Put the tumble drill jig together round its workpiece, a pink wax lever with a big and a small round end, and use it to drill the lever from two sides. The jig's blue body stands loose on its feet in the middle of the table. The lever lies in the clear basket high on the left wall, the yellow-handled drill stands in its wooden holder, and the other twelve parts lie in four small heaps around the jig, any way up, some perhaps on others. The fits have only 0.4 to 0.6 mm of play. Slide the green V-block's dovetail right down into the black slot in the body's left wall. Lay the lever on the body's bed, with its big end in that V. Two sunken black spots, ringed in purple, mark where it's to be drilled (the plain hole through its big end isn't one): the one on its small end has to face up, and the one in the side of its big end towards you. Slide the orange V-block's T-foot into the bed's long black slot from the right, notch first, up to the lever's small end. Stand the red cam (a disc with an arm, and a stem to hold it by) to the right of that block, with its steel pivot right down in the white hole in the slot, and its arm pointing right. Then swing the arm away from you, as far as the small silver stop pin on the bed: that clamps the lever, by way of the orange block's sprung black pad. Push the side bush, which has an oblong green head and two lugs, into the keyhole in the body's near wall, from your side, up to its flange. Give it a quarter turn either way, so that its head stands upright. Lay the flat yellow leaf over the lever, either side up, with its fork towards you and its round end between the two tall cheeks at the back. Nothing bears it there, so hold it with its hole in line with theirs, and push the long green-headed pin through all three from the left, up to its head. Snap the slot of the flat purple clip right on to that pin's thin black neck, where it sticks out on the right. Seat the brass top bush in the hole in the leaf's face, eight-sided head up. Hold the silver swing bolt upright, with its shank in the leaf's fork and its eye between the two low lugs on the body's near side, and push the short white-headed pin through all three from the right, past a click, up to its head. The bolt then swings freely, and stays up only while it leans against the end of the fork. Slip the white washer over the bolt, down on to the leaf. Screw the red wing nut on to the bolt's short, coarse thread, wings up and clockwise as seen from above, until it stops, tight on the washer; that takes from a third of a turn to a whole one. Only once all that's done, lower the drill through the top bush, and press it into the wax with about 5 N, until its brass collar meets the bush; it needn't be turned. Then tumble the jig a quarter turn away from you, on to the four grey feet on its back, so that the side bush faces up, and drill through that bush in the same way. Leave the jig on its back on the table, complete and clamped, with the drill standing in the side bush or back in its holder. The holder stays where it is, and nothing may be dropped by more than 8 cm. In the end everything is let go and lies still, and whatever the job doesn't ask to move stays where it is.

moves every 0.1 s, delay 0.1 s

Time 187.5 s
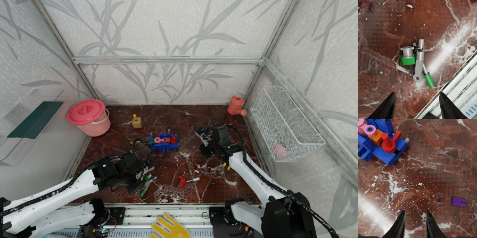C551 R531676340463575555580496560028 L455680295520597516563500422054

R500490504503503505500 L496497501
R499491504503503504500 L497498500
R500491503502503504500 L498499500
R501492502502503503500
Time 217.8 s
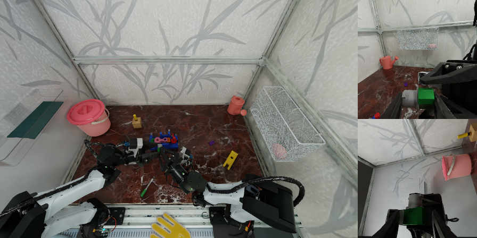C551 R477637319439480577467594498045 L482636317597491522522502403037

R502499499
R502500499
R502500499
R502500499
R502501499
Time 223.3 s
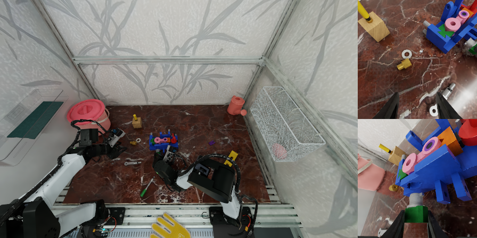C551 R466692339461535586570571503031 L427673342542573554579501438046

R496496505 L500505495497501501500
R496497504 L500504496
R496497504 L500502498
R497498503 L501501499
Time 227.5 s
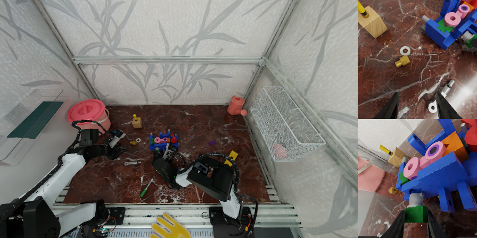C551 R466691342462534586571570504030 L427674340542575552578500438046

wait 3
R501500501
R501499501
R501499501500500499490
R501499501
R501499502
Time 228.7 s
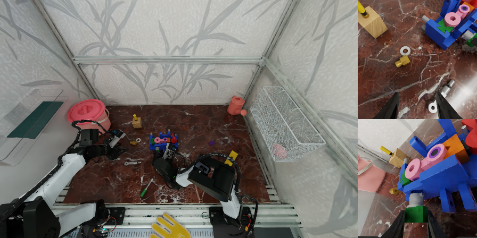C551 R466690342462534586571570504030 L427674340542575552578500438046

hold
hold
hold
hold
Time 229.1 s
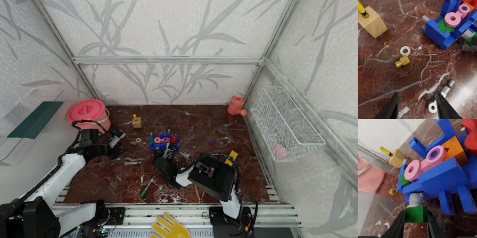C551 R466690343462534586572569504030 L427674340542575552578500438046

hold
R500500500
R500500501
R500501502
R499500502
R499500502
R499501502
R499501503
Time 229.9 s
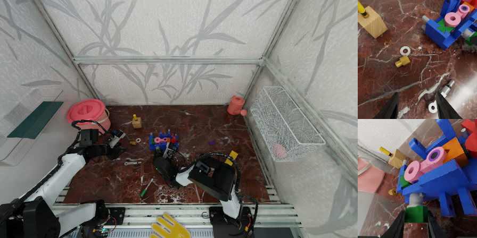C551 R466690343462534586572569504030 L427674340542575552578500438046

R499501504
R499500504
R499500506
R499500508
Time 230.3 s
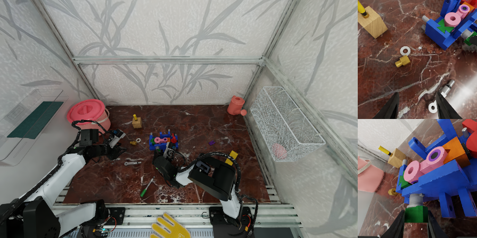C551 R466690344462535585572569504030 L427674340542575552578500438046

R499500509
R499500510
R499500511
R499500512
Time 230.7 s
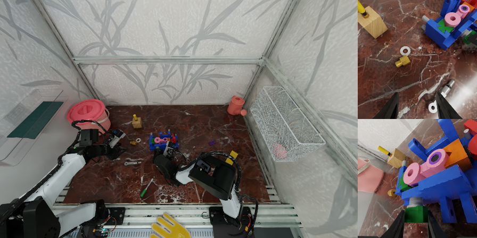C551 R466690345461536585572569504030 L427674340542575552578500438046

R499500510
R500500500500500500490
R500500500
hold
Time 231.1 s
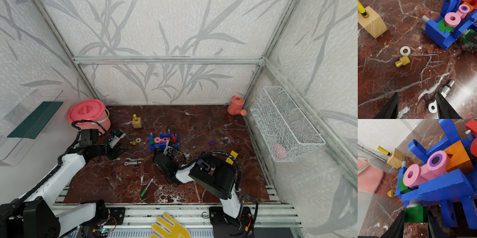C551 R466690346461537584572569504030 L427674340542575552578500438046

hold
R500500502
R500500503
R500500504500501501490
R499500506
R499500507500502502490
R499500508500502502490
R499500508501502502490
R500501507501502502490
R500500507501502502490
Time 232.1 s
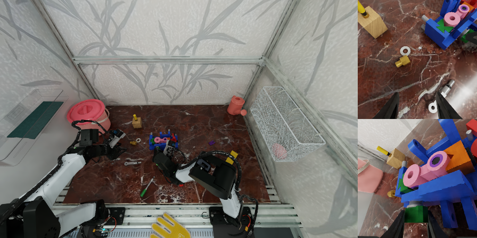C551 R466690346461537584572569503030 L427674340542575552578500438046

R500500507501502502490
R500500507501502502490
R500501506501502502490
R500501506501502502490
R500500505501502502490
R501500503
R501500502
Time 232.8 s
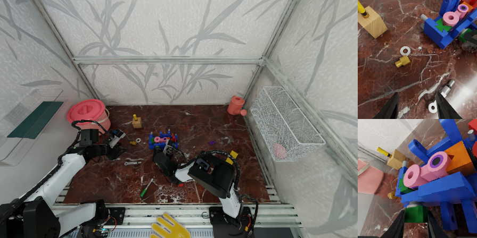C551 R465690347461536585572570503030 L427674340542575552578500438046

R502500502
R500500500500500500490
hold
hold
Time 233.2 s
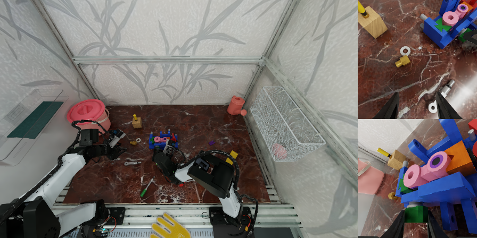C551 R465690348461536585571570503030 L427674340542575552578500438046

hold
R500500500501504500490
R499500499501508500490
R499500499501508500490
R500500498501506499490
R502500497500503499490
R502501498
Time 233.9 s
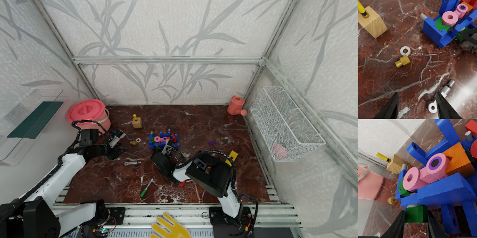C551 R465690349465535587570571500030 L427674340542575552578500438046

R501500498
R501500499
R500500499
R500500500
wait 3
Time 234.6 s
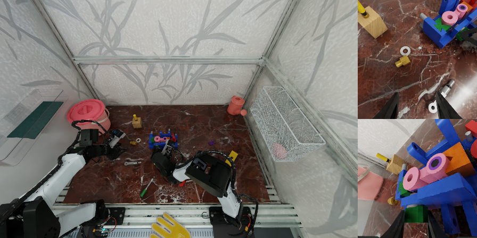C551 R465690349466535587570571500030 L427674340542575552578500438046

hold
R501500500501501488490
R500500501502501477490
R501501500502501467490
R503501499502500461490
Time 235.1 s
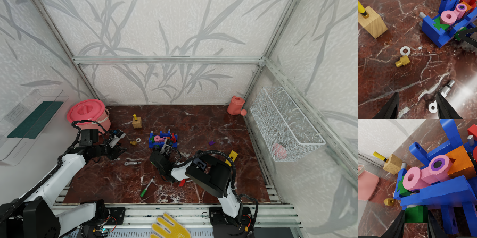C551 R464690350471538588577563499030 L427674340542575552578500438046

R504501497501500458490
R504501496501499457490
R505501496501499457490
R506501495501499456490
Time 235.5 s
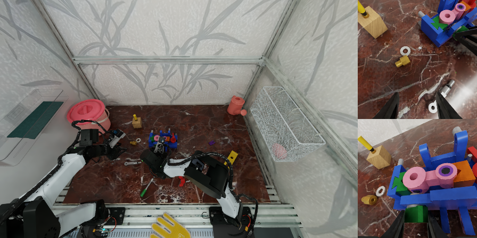C551 R464691351487546588595531498030 L427674340542575552578500438046

R507501495501499455490
R507501495500499455490
R509501495500499454490
R510500493500498454490
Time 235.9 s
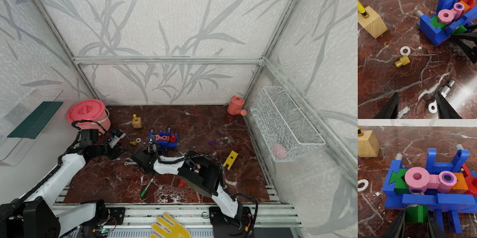C551 R465692352506547588600493497030 L427674340542575552578500438046

R511500492500498453490
R511500491499498453490
R511500491499499459490
R511500491499499466490
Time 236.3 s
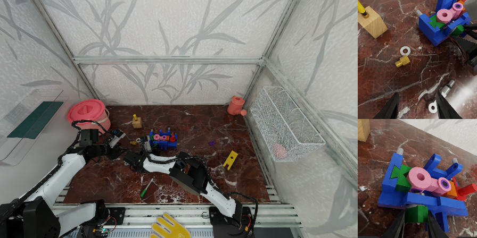C551 R465692353523542588590457497030 L427674340542575552578500438046

R511500490499498471490
R511500490499498473490
R511500490499498477490
R511500490499499481490
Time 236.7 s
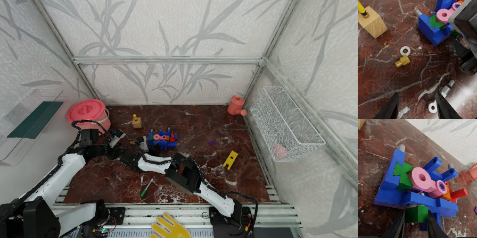C551 R466692353530538587581441498030 L427674340542575552578500438046

R511500490499499484490
R510500491500499486490
R510500491500498487490
R510500491500498488490
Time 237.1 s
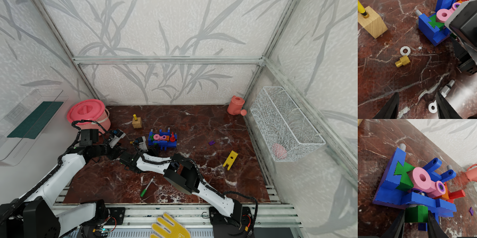C551 R466691353531537587578438498030 L427674340542575552578500438046

R510500491500499488490
R509501492500499489490
R508500494500499491490
R506500496499500495490
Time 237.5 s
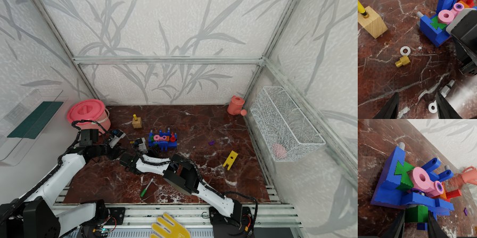C551 R467691351533535588574433499030 L427674340542575552578500438046

R505500498
R504500500
R503500501
R502500502
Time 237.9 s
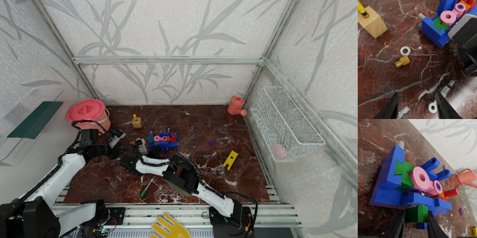C551 R468691350533534588571430500030 L427674340542575552578500438046

hold
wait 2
R500500499500500501514 L500500500500500500488
R500500499500500501514 L500500500500500500488
R499501500500500501511 L500500500500500500493
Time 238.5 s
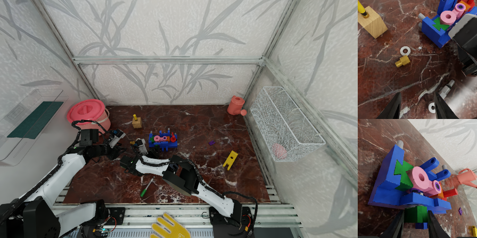C551 R469691350535532588569428499043 L427674340542575552578500438035

R496502500499500504500
R495502500499500504500
R495502500499500504500
R496502500498500504500
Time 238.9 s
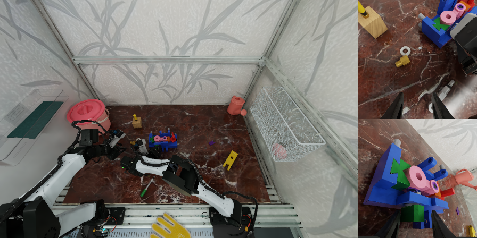C551 R469691350535532588569428499044 L427674340542575552578500438035

R496502501498500504500
R489498489498499503500
R484494477498499503500
R482488467
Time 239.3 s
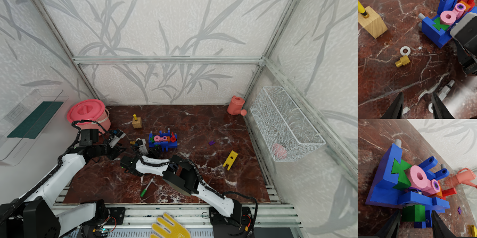C551 R468690350534533588571430499044 L427674340542575552578500438035

R483492457
R499495461496502496500
R516495471495506495500
R546490497494512499500
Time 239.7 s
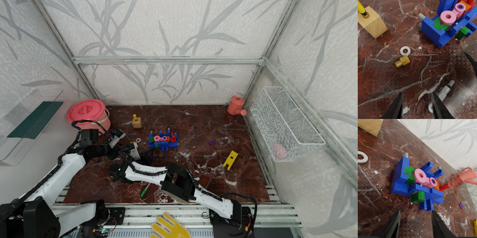C551 R460682338530534589577436499044 L427674340542575552578500438035

R566484519493517505500
R582480529493520510500 L514505491496500500500
R583470532496521517500 L529510482491500500500
R580474522498518520500 L544516466486498500500
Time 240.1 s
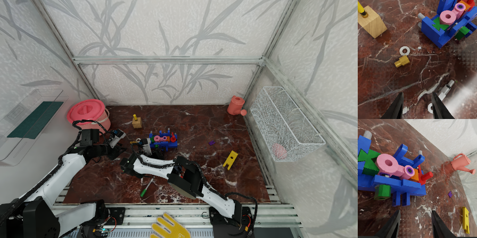C551 R481679342544541580577437490044 L429674340542575551578500437035

R576485512499516520500 L549522453482495501500
R574497502498514519500 L544527440480491504500
R572503498499514519500 L537530436479488506500
R572508491500513518500 L525531432481485509500
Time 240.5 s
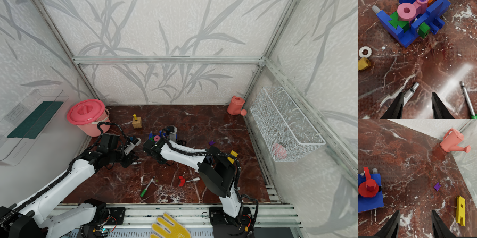C551 R509672346551550570584453473044 L448678326543582538574492433034

R573511488501513518500 L516531430484483511500
R570516481502512518500 L505529430490481511500
R566520477503512519500 L496527433495480511500
R561527472504511518500 L486523447500479509500
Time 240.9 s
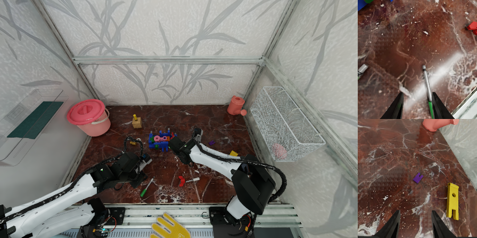C551 R536675339554558562584468457044 L459685301536589528576490436034

R557532469505510518500 L480519460503479507500
R548535469506509516500 L477515476505480505500
R540535471507508515500 L477513485506482503500
R527531478506505513500 L478510492506485502500
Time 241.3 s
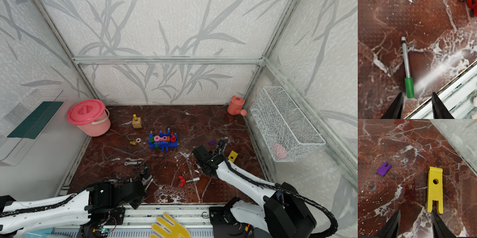C551 R558684326553563557580484442044 L459689286530590532581493442034

R520528482506504511500 L480509495506488502500
R512522488505502508500 L482507500505491502500
R508518491504501506500 L483507504504493503500
R503512496502499504500 L484507506504494504500
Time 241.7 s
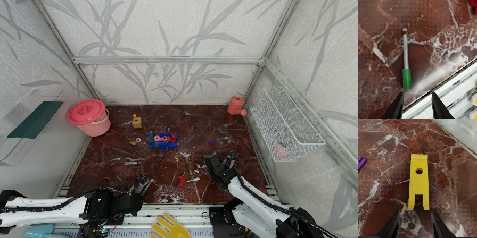C551 R566692319551565557577496436044 L458689282530588537585492448034

R500507500 L485508505503496505500
R498504502 L486508505503497506500
R498504501 L486508504503498506500
R499504500 L488506503502498505500
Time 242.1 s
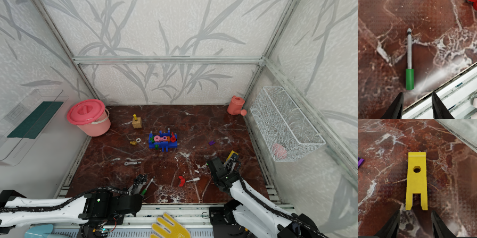C551 R567694318549565558576500435044 L457690283529588539587493451034

R499504499 L492504502502499503500
R500503499 L496502501
R500503499
hold
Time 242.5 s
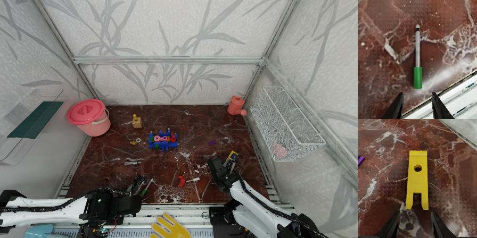C551 R567694318548565558577499436044 L454691284525588541588498452034

hold
hold
hold
R504504504 L503505502
R508507508500501500500 L504510505499500500500
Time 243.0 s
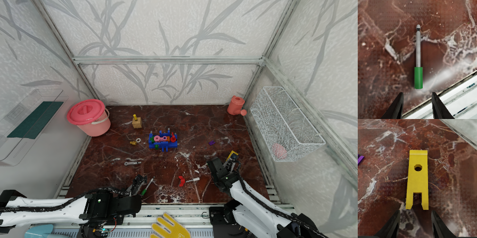C551 R567695318548565558577499437044 L454692284525588541588498452034

R509510510 L506513506
R506509512 L509513507
R501505512 L511509504499502498500
R500503512 L512507503499502497500
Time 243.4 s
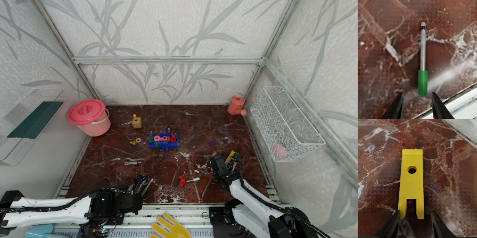C551 R570699320550566556576497435044 L453696286522588542589500454034

R500503511 L512506502499503496500
R501504509 L510506503498502497500
R502506507 L509507503498502497500
R502507506 L510506503498502498500
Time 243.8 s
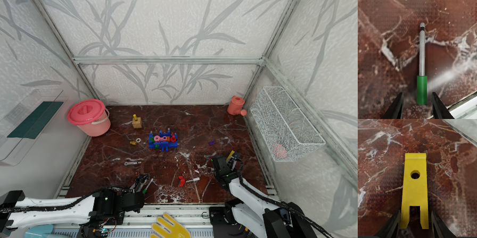C551 R571700322549565557576499435044 L455698287523588542589499454034

R502506507 L510507502499503498500
R500503508 L509505501499503498500
R499501506 L508503501499502497500
R498499505 L507500500499502497500
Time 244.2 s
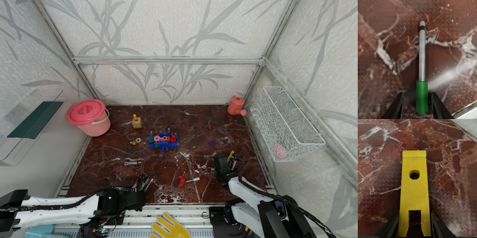C551 R572702323549566557577498436044 L455700288522588542588500453034

R499499503 L507499500499502497500
R499499502 L506499500499502498500
L506500500498502498500
L505500499
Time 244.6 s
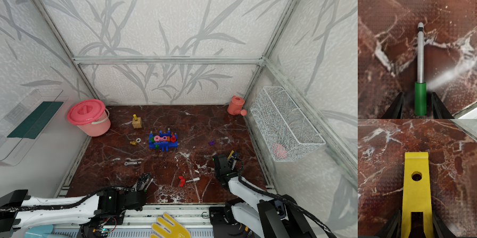C551 R572702324549566558577499436044 L456700288523588541588499453034

L504500499
L502500499
hold
hold
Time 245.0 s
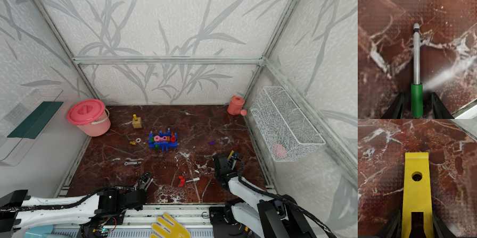C551 R572702324549566558577499436044 L457700288525588540587498451034

hold
R500500501500500500485 L500500501501499500472
R500500501500500500485 L500500501501499500472
R500500501500500500490 L500499501501499500487
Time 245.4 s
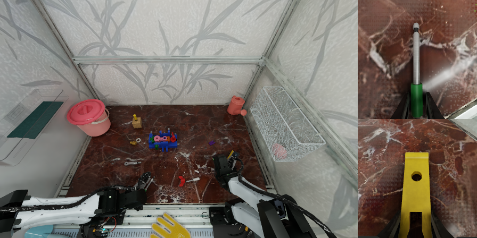C551 R572702324549566558577499436039 L457701288525589539587498451017

R500500500500501500490 L500499501501499500494
R500500500500501500490 L500499500501499500494
L500499501501500500494
hold
hold
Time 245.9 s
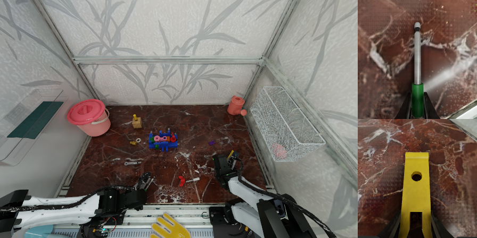C551 R572702324549565558577499436039 L457701288524588540587498451013

hold
hold
hold
hold
R500486500 L501483500
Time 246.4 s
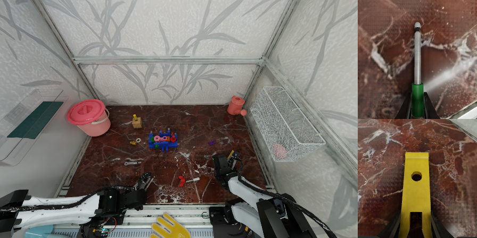C551 R572702324549565558576500436039 L457700288524588540587498451013

R499471501 L501467501499501500490
R490452510500496500490 L510448512497507506490
R482440519501493500490 L517440521495515513490
R470439525499490500490 L519445533492523518490
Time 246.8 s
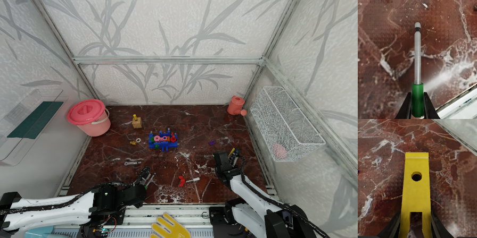C551 R571692327548565558577500436039 L460688292526587541587497451013

R463443525496488499490 L517456536488531522490
R455450525495486499490 L511464540486536519490
R450455524495485499490 L510463543485538514490
R444463523496484500490 L504467547486539508490
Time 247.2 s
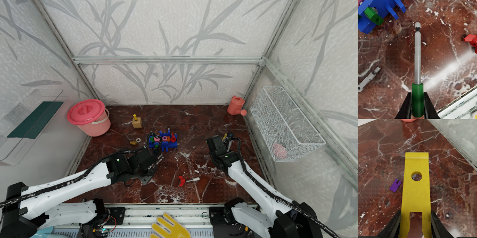C551 R558673338540566564585501447039 L468672309517594531577507436013

R439468524497484500490 L500471548486539504490
R434474523497484500490 L492477549487539499490
R430477522498484501490 L488480549488538496490
R427480517499484501490 L481485549491537492490
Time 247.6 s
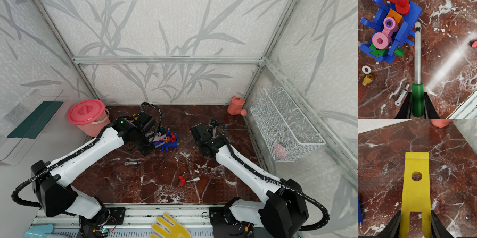C551 R537664347528568567593498463039 L466661332519597518556505417013

R425482513500484502490 L477489548493536489490
R423488508500484502490 L471498545496534486490
R422494505500485502490 L469506544498532484490
R424505500499485501490 L469522537500529484490
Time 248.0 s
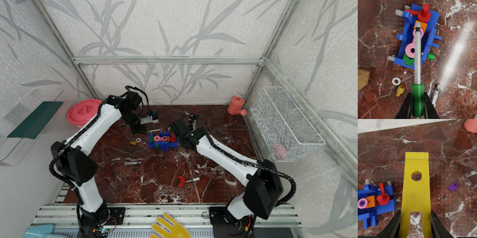C551 R512660352516570570598498480039 L455658354528595510534500406013

R425512497499486501490 L472534534502527483490
R434519494500487502490 L482544523503522485490
R442520493501489503490 L491546519505518485490
R455518496502492504490 L504541512505514487490
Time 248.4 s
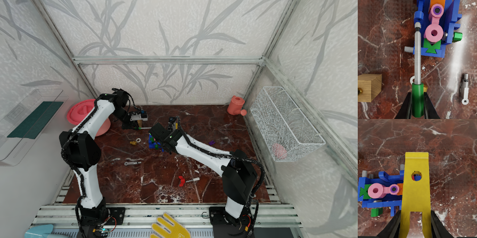C551 R490668350507573568600495495039 L441670366538592504516498401013

R463514499503494505490 L513536509505511488490
R474511503504497506490 L521526507504508490490
R482509504504498506490 L525519504502505491490
R488505504504499505490 L524510502501504492490
